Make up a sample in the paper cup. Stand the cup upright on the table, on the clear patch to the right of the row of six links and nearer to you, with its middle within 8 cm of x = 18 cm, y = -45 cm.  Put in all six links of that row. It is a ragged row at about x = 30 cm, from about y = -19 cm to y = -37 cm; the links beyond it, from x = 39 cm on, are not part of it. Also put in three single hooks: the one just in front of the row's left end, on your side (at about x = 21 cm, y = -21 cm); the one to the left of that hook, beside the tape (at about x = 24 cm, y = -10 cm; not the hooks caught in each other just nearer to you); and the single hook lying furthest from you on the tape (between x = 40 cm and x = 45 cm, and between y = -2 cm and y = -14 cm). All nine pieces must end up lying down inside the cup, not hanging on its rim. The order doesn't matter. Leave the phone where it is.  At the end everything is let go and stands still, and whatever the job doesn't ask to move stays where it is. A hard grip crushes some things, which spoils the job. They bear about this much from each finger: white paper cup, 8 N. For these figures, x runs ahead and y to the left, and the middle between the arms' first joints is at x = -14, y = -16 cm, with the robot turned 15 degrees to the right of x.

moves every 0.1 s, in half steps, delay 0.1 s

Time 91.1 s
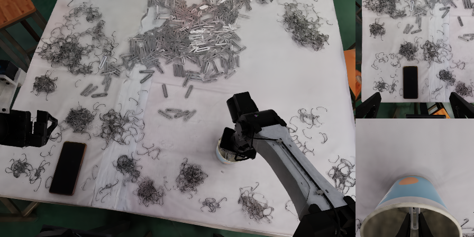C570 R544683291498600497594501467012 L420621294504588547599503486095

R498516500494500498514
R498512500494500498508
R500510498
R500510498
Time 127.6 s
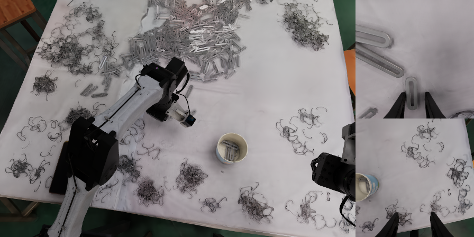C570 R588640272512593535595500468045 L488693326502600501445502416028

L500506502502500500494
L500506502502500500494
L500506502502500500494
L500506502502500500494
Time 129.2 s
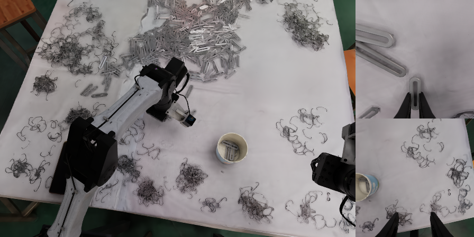C570 R588640272512593535595500468045 L488692326504600504445505416013

L578338470526498476500
L606350443520496474500
L628360425516494475500
L636364415512492473500
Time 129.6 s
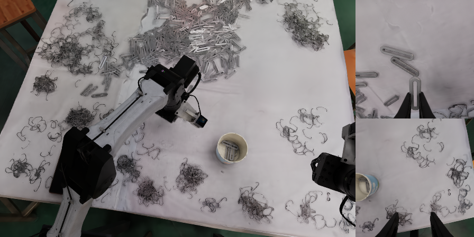C570 R588640272512593535595500468045 L500680322511599512444516419013

L633370413510490471500
L627388413508486471500
L612422421504486476500
L602452427502484480500
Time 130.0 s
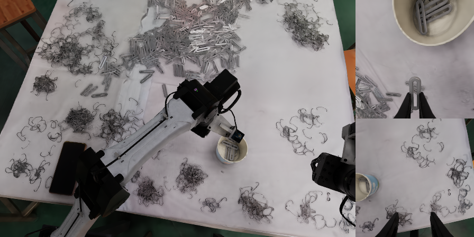C570 R588640272512593535595500468045 L522669310523596516445526421013

L582478443499486484500
L567484458501486486500
L550472476503486486500
L543458486507488483500
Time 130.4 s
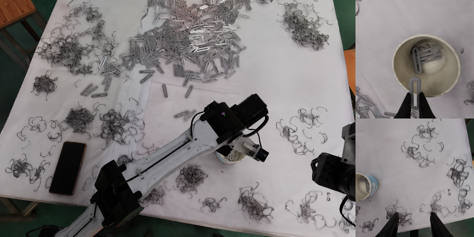C570 R588640272512593535595500468045 L539671297527595514447527419013

L534448495509488483500
L528448498509490485500
L522450500509492487500
L520452498507494489500
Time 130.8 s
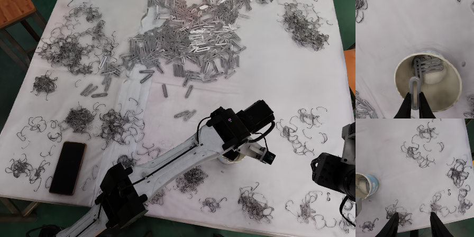C570 R588640272512593535595500468045 L543672295529594515451528418013

L512450501507494489500
L506448505507494489500
L502448504507494491500
L500448504507494491500
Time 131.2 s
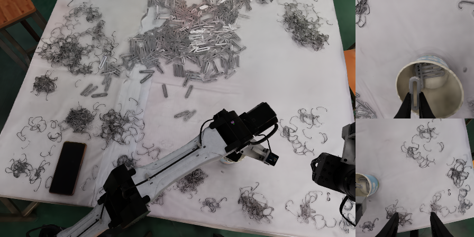C570 R588640272512593535595500468045 L545673295531594515451529418013

L500448504507494491500
L500450502505496494500
L500450502505496494500
L500452500505498494500
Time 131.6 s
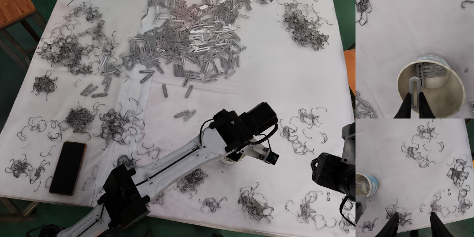C570 R588640272512593535595500468045 L545672295530594517453530417013

L500460500505500494500
L500472498
L498492498
L498512498
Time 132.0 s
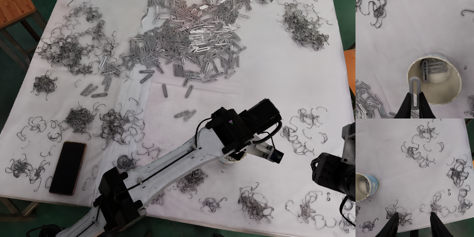C570 R588640272512593535595500468045 L545664296534592520455535418013

L498522500
L500518500
L502516500
L500514502
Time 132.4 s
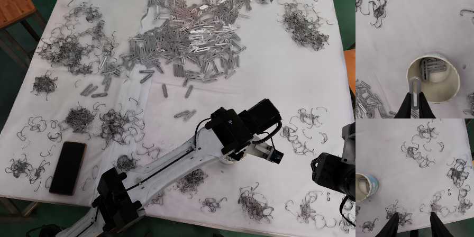C570 R588640272512593535595500468045 L545664295534592520455534418013

L502512502
L502512502
L502512502
L502512502
L500512500
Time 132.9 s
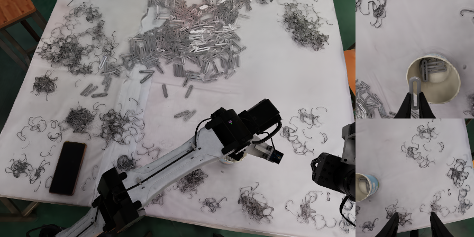C570 R588640272512593535595500468045 L545665295534592520455535418013

L500512500
L500512500
L498510500
L500506500
hold
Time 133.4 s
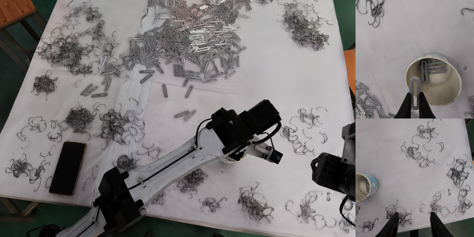C570 R588640272512593535595500468045 L545666295533592519455534417013

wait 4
L500518500496500504500
L500538498495500506500
L500560498493500511500
L496574496491500513500
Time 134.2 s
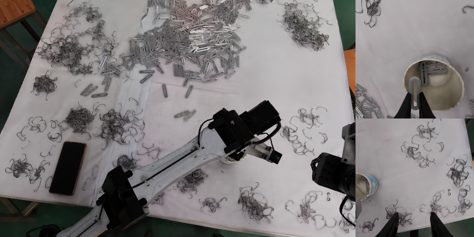C570 R588640272512593535595500468045 L545670296532593518454532417013

L498566498493500511500
L498552498495500508500
L500530500
L502514500498500502500
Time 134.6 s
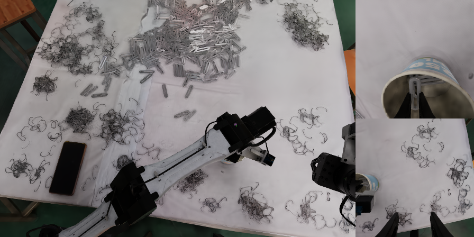C570 R588640272512593535595500468045 L544681295525596514452525416013

L504504502500500500514
L502504500500500500511
L500498498498500500507
L500494498
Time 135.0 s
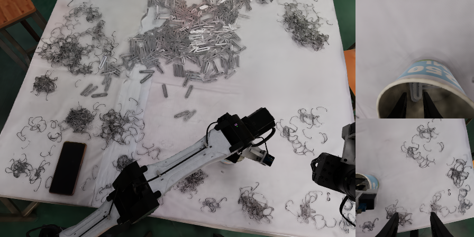C570 R588640272512593535595500468045 L545683295524596514452525416024

L500494498
L500496498
L500478498502500496500
L500460498504500494500
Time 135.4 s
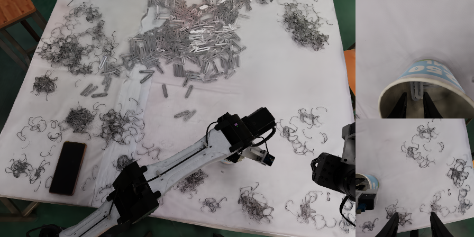C570 R588640272512593535595500468045 L545683295525596514452525416024

L498428498505500488500
L500390500511500481500
L491372509510492479500
L484366519510486477500
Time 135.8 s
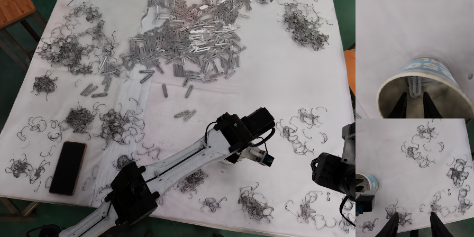C570 R588640272512593535595500468045 L544680295525596515452526416024

L466398529505478482500
L449434536497470488500
L424466554489456493500
L413478567487446493500
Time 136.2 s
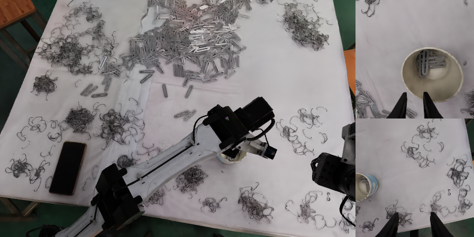C570 R588640272512593535595500468045 L540669298529594518460529413024

L398488577485434491500
L392488583485428489500
L393492585485424487500
L397496587487422487500
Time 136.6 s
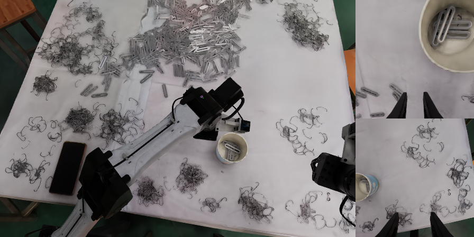C570 R588640272512593535595500468045 L522674310521596517489519403024

L408500574487428487500
L417500565487434489500
L439508545489448493500
L456522532490460495500
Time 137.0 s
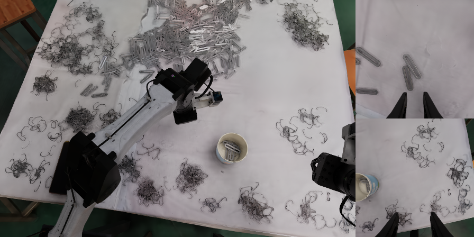C570 R588640272512593535595500468045 L506678322517597516520512403024

L475532514488474499500
L488544503488484501500
L496540496490490503500
L498528498492492503500
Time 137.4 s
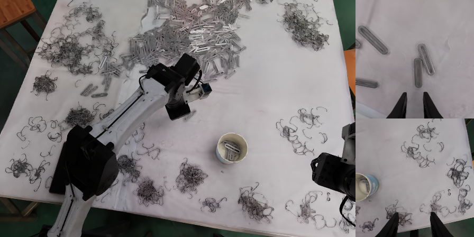C570 R588640272512593535595500468045 L500683326514598513536507407024

L500514500496494500500
L500508500
hold
hold
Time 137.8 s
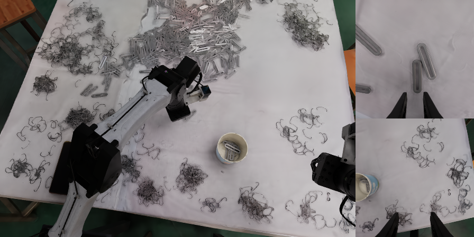C570 R588640272512593535595500468045 L500686326513598511536506407024

hold
hold
L500502498496494504500
L500504496493494511500
L498516496493496511500
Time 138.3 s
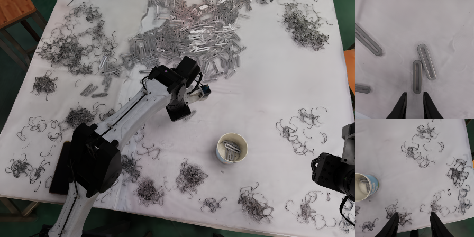C570 R588640272512593535595500468045 L500686326513598511538505408024

L493528493491496513500
L489530485491498513500
L491526491493500511500
L494520495497500508500
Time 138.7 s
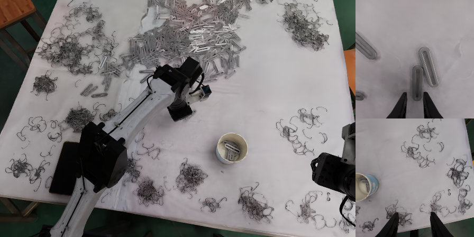C570 R588640272512593535595500468045 L500690326510599507540503408024

L496512498498500506500
L496508498
L498508498
L498508498
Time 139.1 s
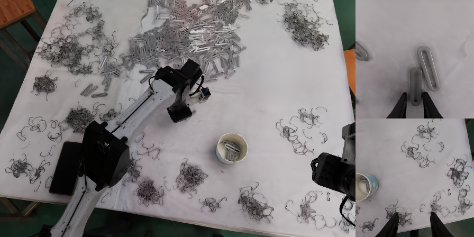C570 R588640272512593535595500468045 L500693325509599506540502408024

L496508498
L496508498
L496508498
L496508496498502506500
L496508496500502506500
L496508498
L498506498
L498508498
L498506498
